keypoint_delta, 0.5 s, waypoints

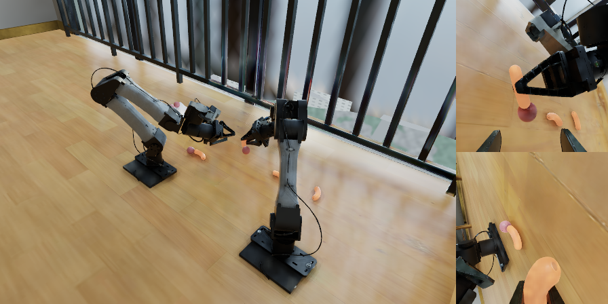R 79 709 1074, -80 56 20, 56 83 -5, 20. L 11 662 1037, 85 40 33, 52 -73 -44, 55. Camera 788, 1 58 81, 100 -1 0

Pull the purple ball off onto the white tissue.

R514484491498472521467443520 L508515474497485524491495519
